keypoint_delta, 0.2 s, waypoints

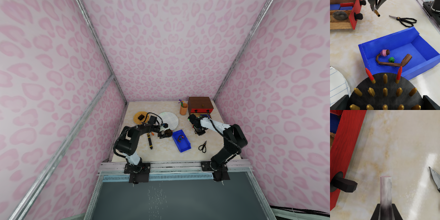R 325 814 414, 38 91 15, 32 2 -95, 12. L 26 783 391, 89 45 -5, -6 0 -100, 76. Camera 887, 0 77 64, 100 1 0

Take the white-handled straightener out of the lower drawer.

R489530490518497478505497500 L500500500501500511499500489
